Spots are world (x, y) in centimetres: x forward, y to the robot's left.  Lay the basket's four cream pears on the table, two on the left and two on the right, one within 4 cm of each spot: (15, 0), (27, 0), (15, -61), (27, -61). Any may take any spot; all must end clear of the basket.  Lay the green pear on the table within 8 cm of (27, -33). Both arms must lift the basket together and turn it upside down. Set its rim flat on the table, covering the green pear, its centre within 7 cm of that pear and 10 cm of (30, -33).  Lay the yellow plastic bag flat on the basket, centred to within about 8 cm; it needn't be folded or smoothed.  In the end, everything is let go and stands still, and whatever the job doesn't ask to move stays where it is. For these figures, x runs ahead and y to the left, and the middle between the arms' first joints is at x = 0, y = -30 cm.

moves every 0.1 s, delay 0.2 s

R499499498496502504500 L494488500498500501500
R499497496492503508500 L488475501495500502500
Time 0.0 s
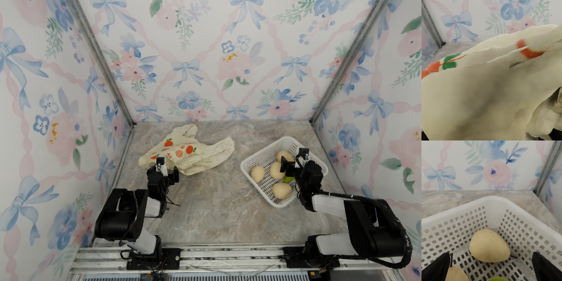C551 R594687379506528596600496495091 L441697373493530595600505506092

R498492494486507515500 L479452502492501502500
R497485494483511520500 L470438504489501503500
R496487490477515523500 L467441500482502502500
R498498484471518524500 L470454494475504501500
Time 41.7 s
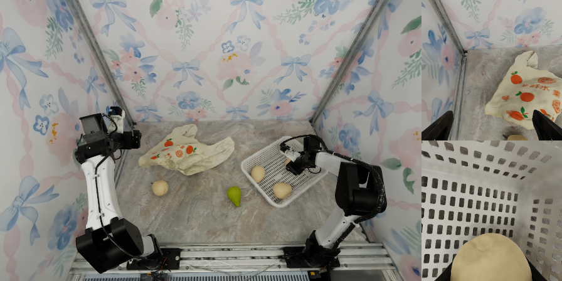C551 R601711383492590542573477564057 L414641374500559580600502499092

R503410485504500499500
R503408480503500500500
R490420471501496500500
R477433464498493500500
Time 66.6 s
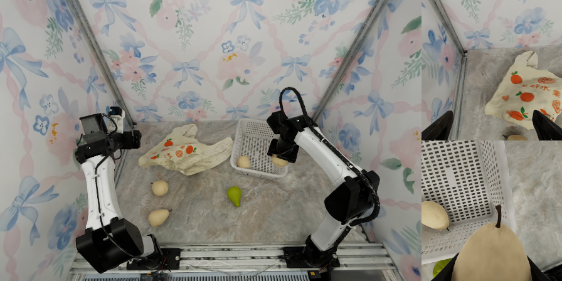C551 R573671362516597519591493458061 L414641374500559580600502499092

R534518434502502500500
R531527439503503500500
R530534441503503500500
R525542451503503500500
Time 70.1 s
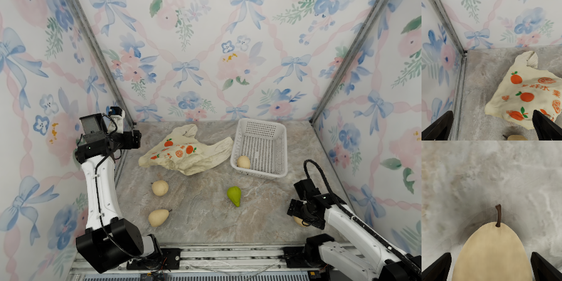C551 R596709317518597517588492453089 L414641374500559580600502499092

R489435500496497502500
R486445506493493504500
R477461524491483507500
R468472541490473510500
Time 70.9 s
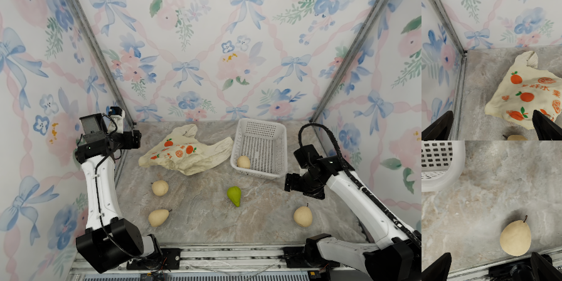C551 R583681335502599515597501477089 L414641374500559580600502499092

R455489566510457517495
R455491566512458517495
R455492566514458517494
R456492566516459517500
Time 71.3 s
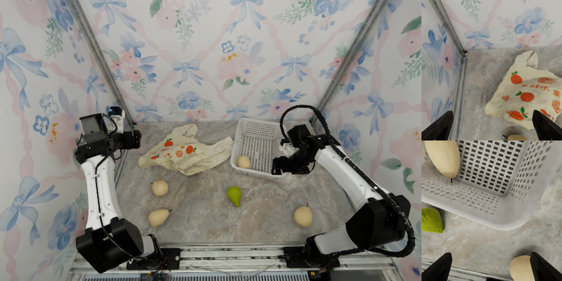C551 R570678357479597515596518521085 L414641374500559580600502499092

R456502562517461516500
R456512558517464516500
R461532543513473513500
R464545532510481510500
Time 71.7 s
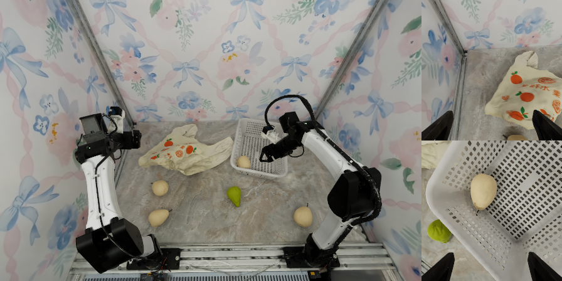C551 R558681376460591515579525556082 L414641374500559580600502499092

R471544520507489507500
R475540514505493506500
R481524512504496506500
R487511510504498505500
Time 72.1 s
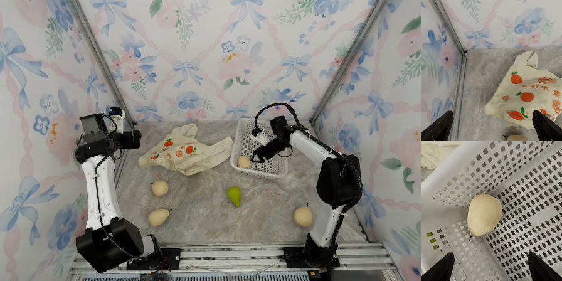C551 R552693382454588514570525567082 L414641374500559580600502499092

R490503507503498505500
R491502504501498504500
R492502501499498504500
R492502500499498504500
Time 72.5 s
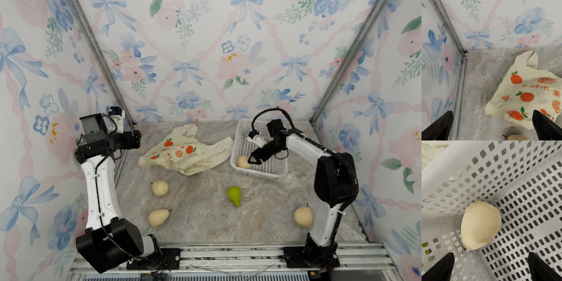C551 R550697385453586518569523569082 L414641374500559580600502499092

R493502500499499503500
R495503500
R497502500
hold
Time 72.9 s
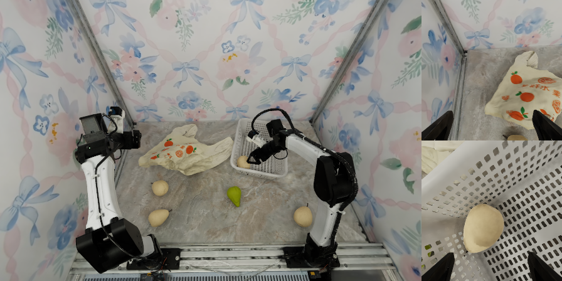C551 R549697385450585517567525570082 L414641374500559580600502499092

hold
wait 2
R493511500
R485523501
R480533502
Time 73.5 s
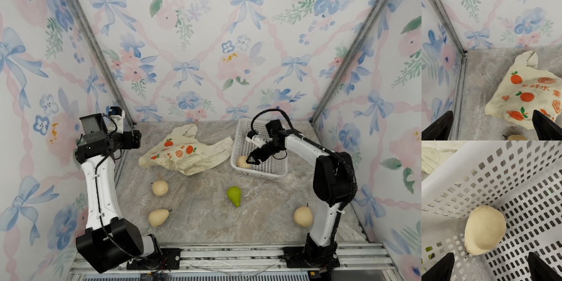C551 R548698385450585516567526570082 L414641374500559580600502499092

R480537504
R485530508
R489523510502502499500
R495513508502502499500
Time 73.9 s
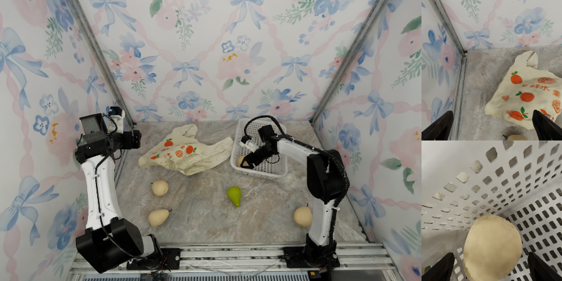C551 R540708384448585514565528570082 L414641374500559580600502499092

R500508505502502498500
R503504503501502498500
R504503502501502498500
R504503501500502497500
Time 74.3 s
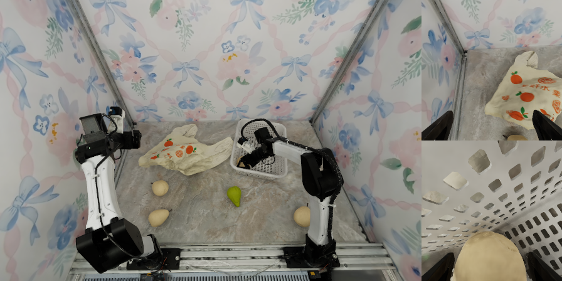C551 R538711386448584515565528571082 L414641374500559580600502499092

R504503500500502497500
R504503500500502497500
R503503499
hold
